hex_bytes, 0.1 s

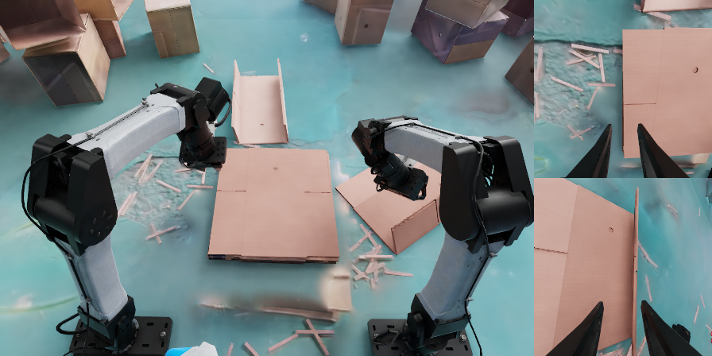R 358 660 431, 66 75 0, 53 -47 -71, 50. L -141 624 482, 4 98 17, 100 -4 -3, 36. Camera 755, 0 81 58, 100 0 0

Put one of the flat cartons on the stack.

80480581E7E77EF80F75B8008008008008008009E9
